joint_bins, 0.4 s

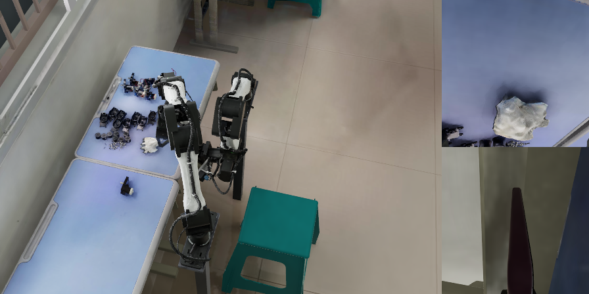R joints 92 154 42 23 81 -5, 158 -84 32, 99 4 -16, 16 7 98, 11. L joints -63 120 95 -65 -19 101, 228 -19 213, 29 16 -94, -28 96 7, 93. Camera -240 968 1605, 15 -57 -81, -97 -25 0

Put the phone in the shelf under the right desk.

124 135 133 132 129 125 0 132 123 121 132 129 131 255
